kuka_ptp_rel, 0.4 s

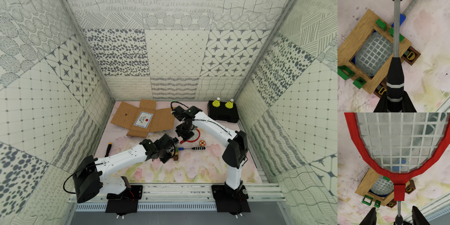R joints 42 112 106 -81 -7 94, 274 -36 151, -5 12 -99, -79 -61 -3, 44. L joints -54 77 54 -42 -2 -2, 188 59 109, 26 -32 -91, -78 -63 0, 17. Camera -94 53 859, 63 0 -77, 0 -100 0

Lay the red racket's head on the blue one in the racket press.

R: PTP_REL {A1 0.00, A2 -0.04, A3 -0.10, A4 -0.09, A5 0.08, A6 0.02}
R: GRIP(44.3)
L: PTP_REL {A1 9.06, A2 -7.94, A3 -3.51, A4 -9.49, A5 3.84, A6 12.86}
L: GRIP(3.1)
